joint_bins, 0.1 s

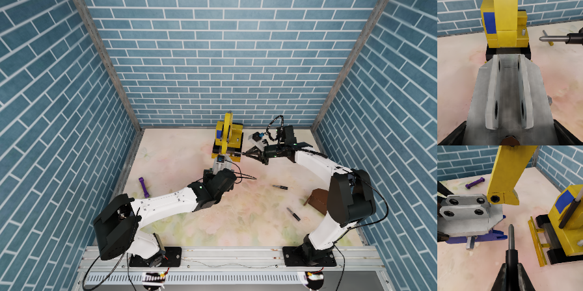R joints 13 98 71 -21 -51 -41, 382 -82 202, 23 85 -47, 96 -26 0, 13. L joints -56 83 51 -11 -37 -29, 295 46 174, 83 -16 -54, -18 -98 1, 82. Camera -130 62 874, 64 -1 -77, 0 -100 1

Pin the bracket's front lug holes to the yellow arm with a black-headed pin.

128 129 130 127 127 127 0 128 128 128 128 128 128 195
